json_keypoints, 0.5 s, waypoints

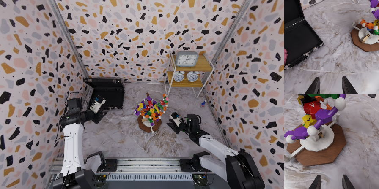R 259 -155 92, 55 65 -52, 77 -64 3, 29. L 257 288 237, 62 -45 -64, -60 -80 -1, 34. Camera -129 62 879, 64 -2 -77, 0 -100 2
{"right": {"points": [191.9, -233.2, 154.0, 239.7, -139.6, 91.0, 277.4, -170.7, 92.4]}, "left": {"points": [182.8, 342.4, 314.3, 240.7, 266.1, 237.0, 273.1, 309.8, 237.4]}}

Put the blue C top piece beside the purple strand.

{"right": {"points": [303.7, -341.4, 195.8, 381.9, -288.4, 117.7, 399.9, -334.8, 120.1]}, "left": {"points": [182.8, 342.4, 314.4, 240.7, 265.9, 237.3, 273.3, 309.7, 237.7]}}
